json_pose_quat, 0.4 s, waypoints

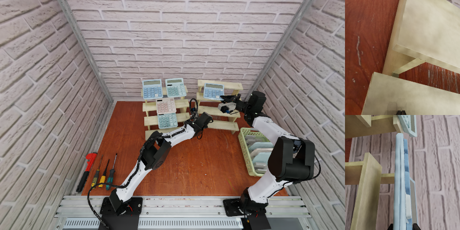R 515 -238 266, 72 68 -16, 22 0 97, 15. L 470 -126 79, 73 -23 -64, 7 -91 40, 0. Camera -48 60 799, 63 0 -78, 0 -100 1
{"right": {"position": [0.515, -0.238, 0.266], "rotation": [0.209, 0.355, 0.675, 0.612], "gripper": 0.015}, "left": {"position": [0.470, -0.126, 0.079], "rotation": [0.176, 0.898, 0.115, 0.386], "gripper": 0.000}}

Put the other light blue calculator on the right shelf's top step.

{"right": {"position": [0.513, -0.223, 0.293], "rotation": [0.210, 0.289, 0.670, 0.651], "gripper": 0.000}, "left": {"position": [0.460, -0.118, 0.052], "rotation": [0.147, 0.916, 0.103, 0.359]}}
